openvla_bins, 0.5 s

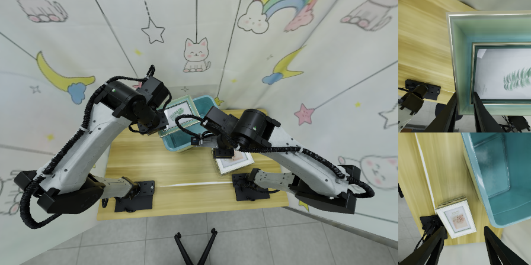R 73 53 500, -15 25 96, -1 -97 26, 67. L -168 -19 515, -1 23 97, 92 -39 10, 27. Camera 722, 4 -33 -94

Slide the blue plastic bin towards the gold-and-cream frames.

166 135 106 141 110 185 184 174 128 139 126 127 129 0
